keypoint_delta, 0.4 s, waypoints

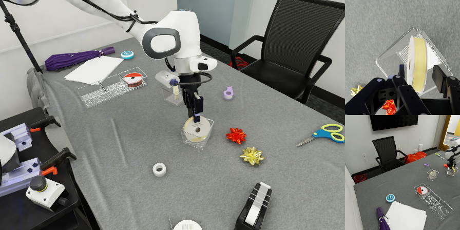R 48 529 553, 9 94 -34, -31 35 88, 45. Camera 632, -4 68 73, 100 5 0

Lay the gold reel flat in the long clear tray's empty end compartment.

R503506499505499499505501509
